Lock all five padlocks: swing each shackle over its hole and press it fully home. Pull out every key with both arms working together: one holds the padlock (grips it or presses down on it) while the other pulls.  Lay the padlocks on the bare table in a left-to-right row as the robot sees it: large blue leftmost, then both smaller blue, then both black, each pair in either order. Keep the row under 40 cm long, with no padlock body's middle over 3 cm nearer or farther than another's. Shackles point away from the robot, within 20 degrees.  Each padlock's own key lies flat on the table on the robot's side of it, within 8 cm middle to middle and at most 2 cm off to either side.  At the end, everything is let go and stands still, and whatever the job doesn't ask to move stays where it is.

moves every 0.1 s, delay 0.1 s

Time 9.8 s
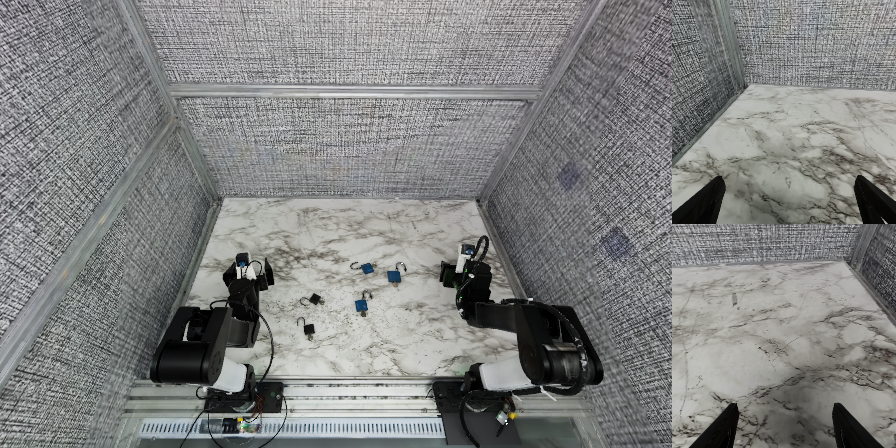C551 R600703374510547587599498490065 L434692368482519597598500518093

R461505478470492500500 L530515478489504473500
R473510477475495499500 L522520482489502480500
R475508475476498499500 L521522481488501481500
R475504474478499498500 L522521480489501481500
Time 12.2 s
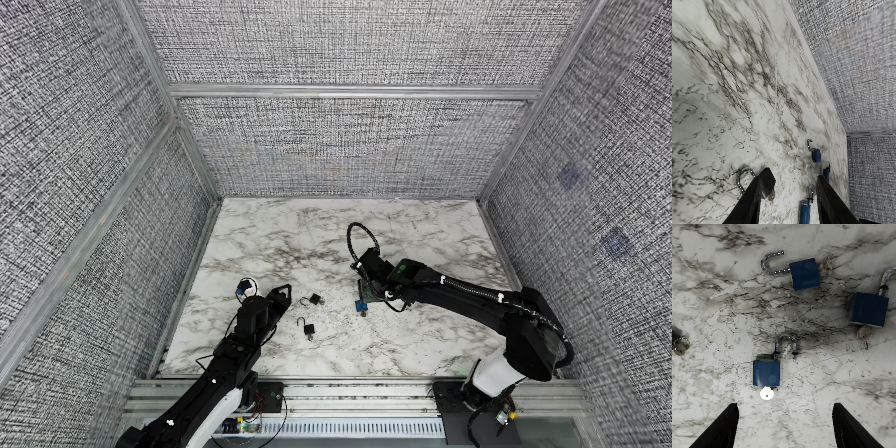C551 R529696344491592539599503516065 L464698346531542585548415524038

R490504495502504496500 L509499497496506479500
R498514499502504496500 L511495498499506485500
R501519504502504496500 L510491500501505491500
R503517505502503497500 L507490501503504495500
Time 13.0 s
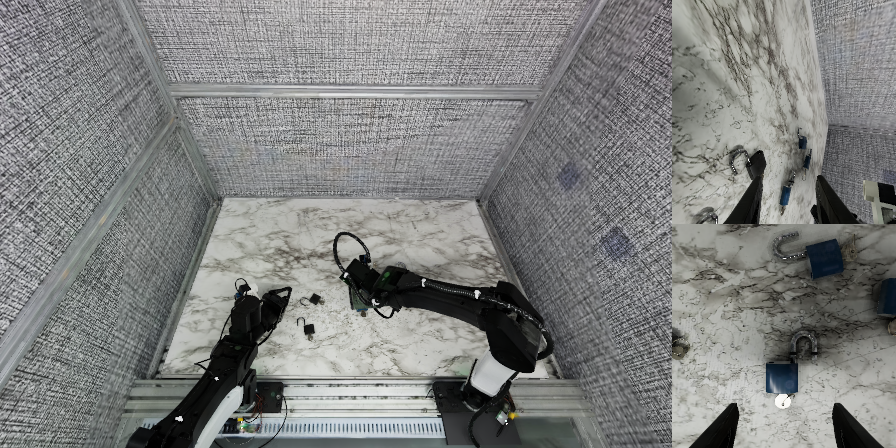C551 R524704343493592539599502514065 L466700345542541581532410530038

R503512504502501497500 L502493502503501498500
R504508503502501497500 L502492503504501499500
R505509502502501497500 L502492502503501499500
R506510502502501497500 L502492502503501499500
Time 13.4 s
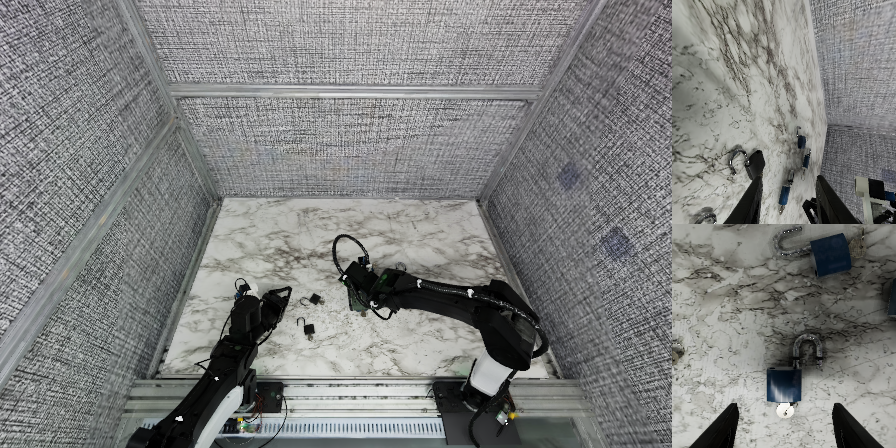C551 R523707343493592539599502514065 L466700345543541581531410529038

R506512502502501496500 L502493502503501499500
R506511502502501496500 L502494502503501499500
R506507502502501496500 L502493502503501499500
R506504501502501496500 L502493502503501499500
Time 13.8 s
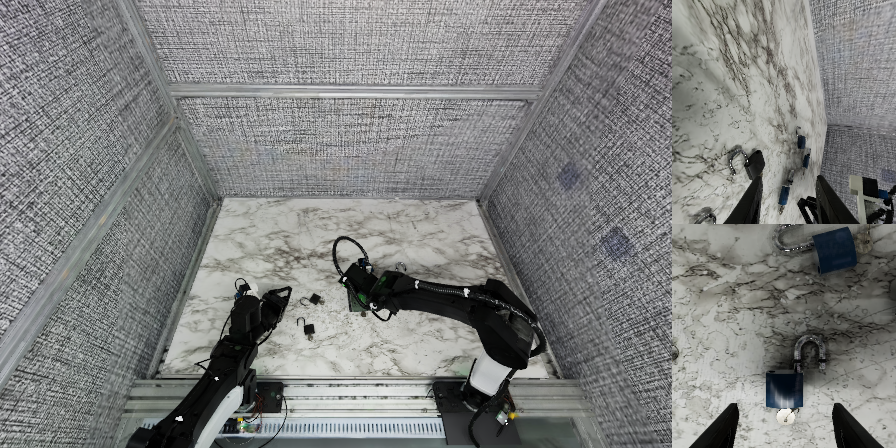C551 R523709343492592539599502514065 L466700345543541581531410529038

R506503501502501496500 L502493502503501499500
R507503501502501496500 L502493502503501499500
R507503501501501496500 L502493502503501499500
R507503501501501496500 L502493502503501499500
R507503501501501496500 L502493502503501499500
R507503501501501496500 L502494502
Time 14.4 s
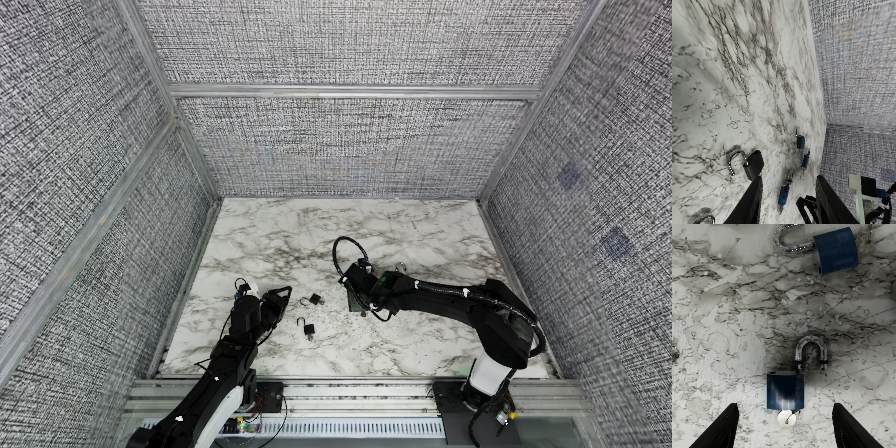C551 R523709344492592539599503514065 L466699345543540581531409529038

R507503501501501496500 L501496501
R507503501501501496500 L500497501
R507503501501501496500
R506502500501501496500
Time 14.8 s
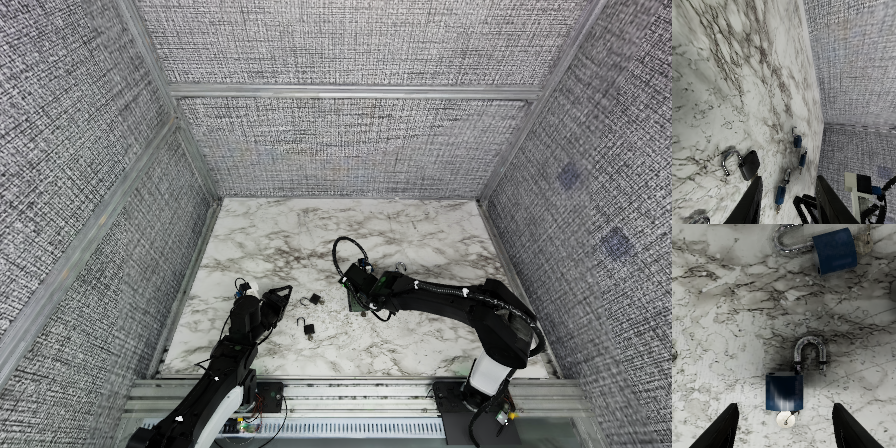C551 R523710344493591540599502513065 L466698345544539581531409527038

R505502499501501497500
R504501499
R503501498
R502501498
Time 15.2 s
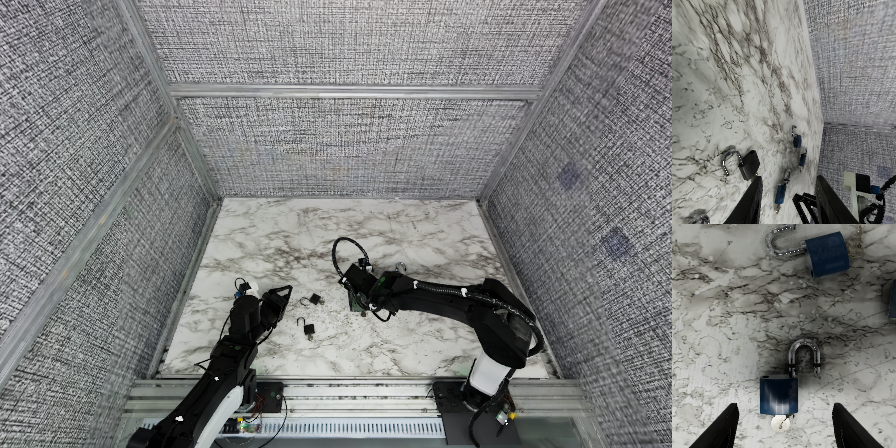C551 R524710344495591541599500513065 L466698345544539581531409527038

R502501497
R502501497
R502501497
R501501497
R501500498
R501500498
R501500498
R501500498
R501500498
R501500498
R501500498
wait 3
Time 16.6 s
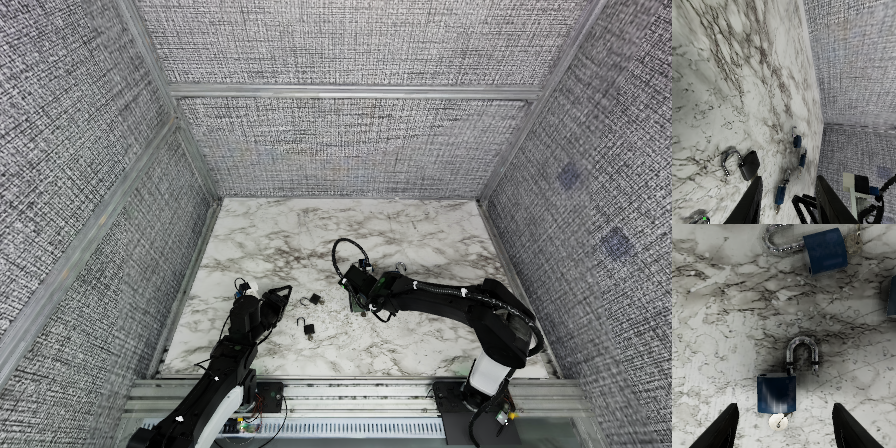C551 R525710344496591541599499512065 L466698345544539581531409527038

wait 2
R498502499
R497506497500499500500
R495513496
R494518497500498501500
R493523501
R493524503
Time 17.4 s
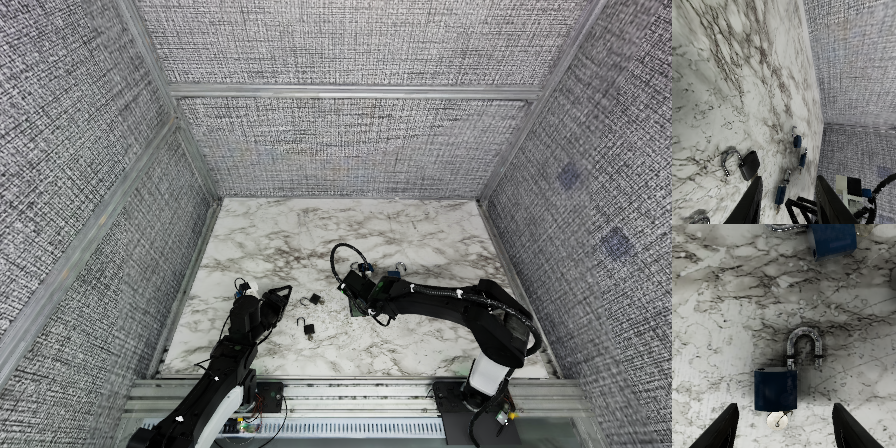C551 R525714342497592540599497514065 L466698345544539581531409527038

R491520505
R490516505501499503500
R491510505502499503500
R492506504501499503500
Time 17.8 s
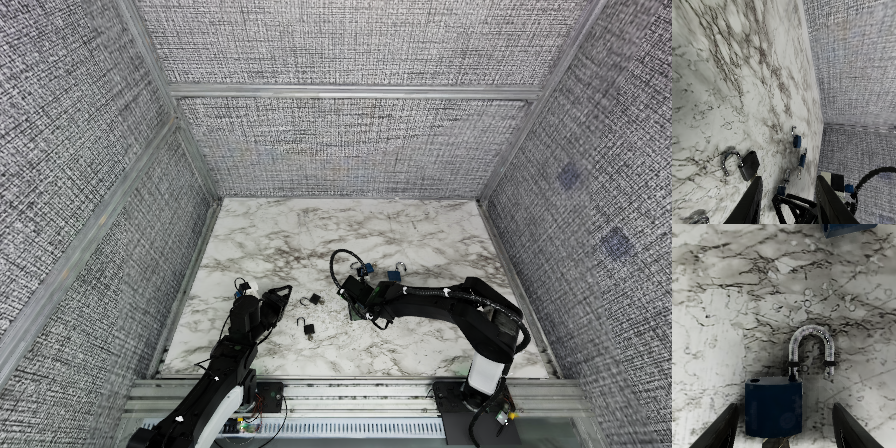C551 R525721342498592539599497514065 L466698345544539581531409527038

R494504503
R495505503
R496505502500499501460
R496504502500499501460
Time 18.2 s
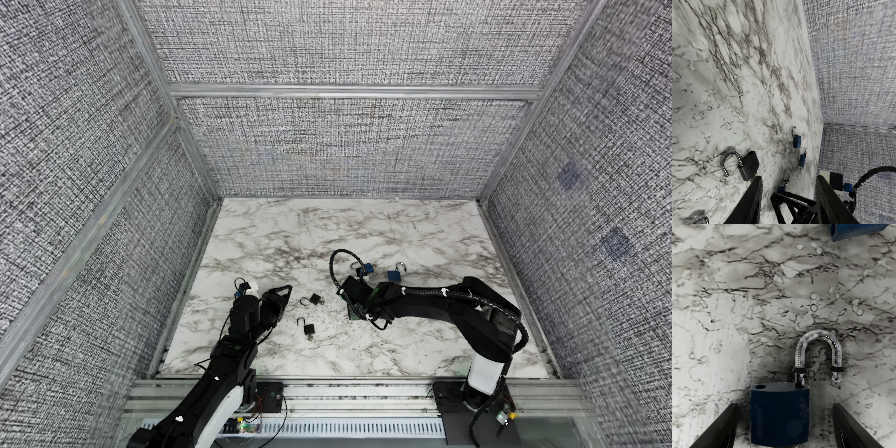C551 R524721342496591541599498514055 L466698345544538581531409527038

R497504501500499501460
R498504501500499501463
R498504501500499500463
R498504501500499500463
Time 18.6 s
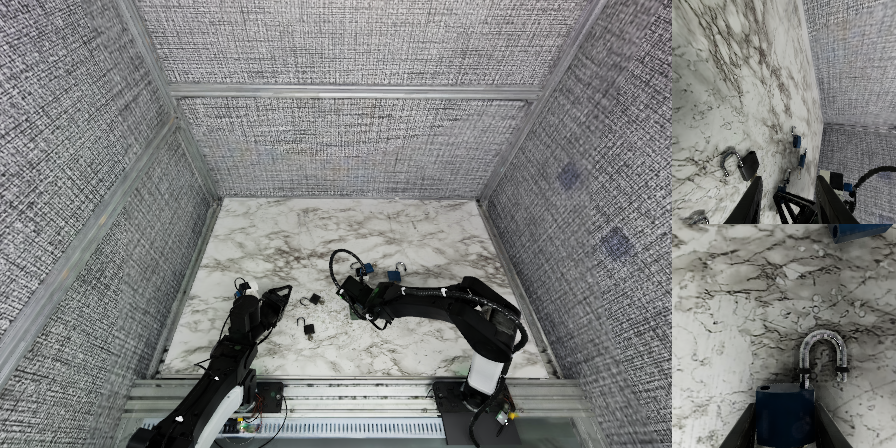C551 R523721343496591541599498514038 L466698345544538581531409527038

R498499501 L500500500500502499500
R498494501 L501500500500504499500
R498483501 L502500499500508498500
R498472501 L504500498500512498500
R497461501500495502490 L505499498500515497500
